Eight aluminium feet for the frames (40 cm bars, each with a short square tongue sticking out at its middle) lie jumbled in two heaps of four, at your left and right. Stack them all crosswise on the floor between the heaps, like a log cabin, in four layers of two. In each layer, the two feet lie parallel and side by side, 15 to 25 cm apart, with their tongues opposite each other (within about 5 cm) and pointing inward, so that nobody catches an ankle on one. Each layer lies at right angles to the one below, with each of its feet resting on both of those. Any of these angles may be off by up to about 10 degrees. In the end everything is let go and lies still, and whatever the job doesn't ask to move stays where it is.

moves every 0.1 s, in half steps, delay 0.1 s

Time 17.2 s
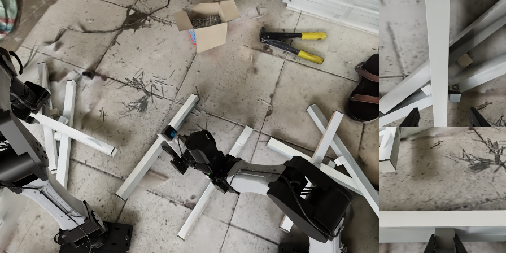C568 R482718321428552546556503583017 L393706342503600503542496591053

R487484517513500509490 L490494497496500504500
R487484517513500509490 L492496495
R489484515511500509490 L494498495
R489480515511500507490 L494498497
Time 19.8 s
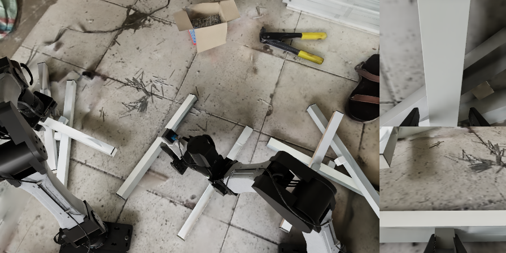C568 R481723323426547548555500584017 L391721342500600500542499591054

R502500502498502498525 L502502500500500500460
R502500500498502498520 L502500500500500500466
L502500500500500500477
L502500500500500500477
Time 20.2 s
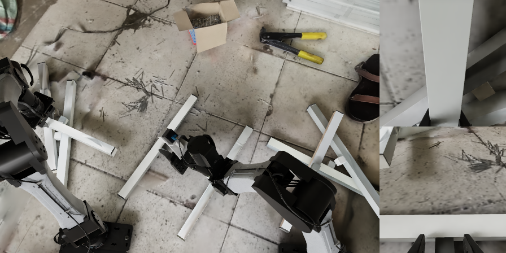C568 R481723323426547549555500584040 L391721342500600500542499591024

L502500500500500500477
R500488500498500498514 L502488500
R500474500498500498514 L502476500
R498426500500502500507 L502434500
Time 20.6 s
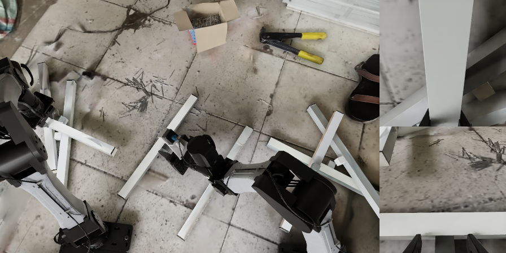C568 R482723323427548548555500584051 L391721342500600500542499591024

R496378504 L502394498
R528358498495518494500 L540376480
R563366488489534485500 L581380457502504502490
R614424470473552472500 L624408425500506500490
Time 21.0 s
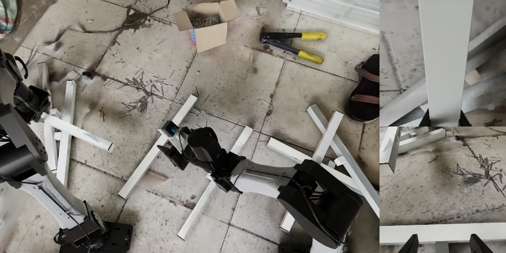C568 R484706323429548551558500581054 L393712342500600501542499591024

R647478459463562463500 L647436415498506498490
R666524449452568458500 L649466413498502498490
R680548444446570457500 L642478419500500498490
R687552439444572461500 L638480424
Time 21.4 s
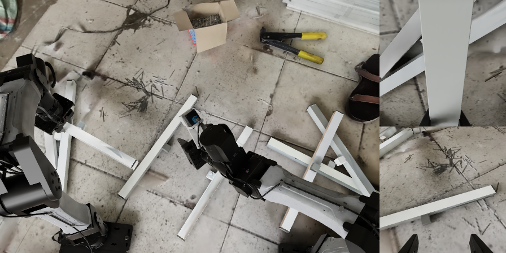C568 R502694319450561561579503561054 L416704329500600499550501587024

R693546437445572465500 L636478428504496500490
R695534439447574470500 L636478428506494499490
R695528439448574476500 L636482424504492500490
R691524433448572480500 L634484420502490498490
